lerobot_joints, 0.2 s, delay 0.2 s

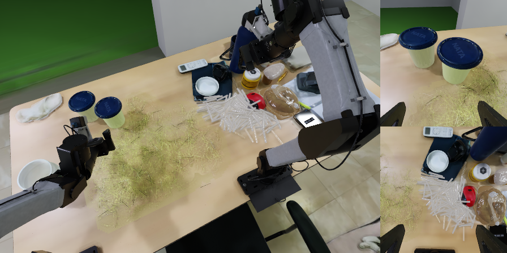R joints -13 76 98 -85 -7 -12, 266 -390 310, 47 2 -88, 0 -100 -2, 92. L joints -38 86 32 26 -22 -13, 353 152 117, 88 -22 -43, -22 -97 4, 92. Camera -107 -8 742, 48 -21 -85, -42 -91 -1
{"right_j1.pos": -13.1, "right_j2.pos": 75.7, "right_j3.pos": 97.7, "right_j4.pos": -84.9, "right_j5.pos": -7.2, "right_j6.pos": -11.6, "right_grip.pos": 100, "left_j1.pos": -38.0, "left_j2.pos": 86.1, "left_j3.pos": 32.5, "left_j4.pos": 26.2, "left_j5.pos": -21.9, "left_j6.pos": -13.2, "left_grip.pos": 100}

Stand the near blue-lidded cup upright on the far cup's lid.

{"right_j1.pos": -13.1, "right_j2.pos": 75.7, "right_j3.pos": 97.7, "right_j4.pos": -84.9, "right_j5.pos": -7.2, "right_j6.pos": -11.6, "right_grip.pos": 100, "left_j1.pos": -41.2, "left_j2.pos": 96.6, "left_j3.pos": 32.0, "left_j4.pos": 40.2, "left_j5.pos": -26.2, "left_j6.pos": -11.8, "left_grip.pos": 100}
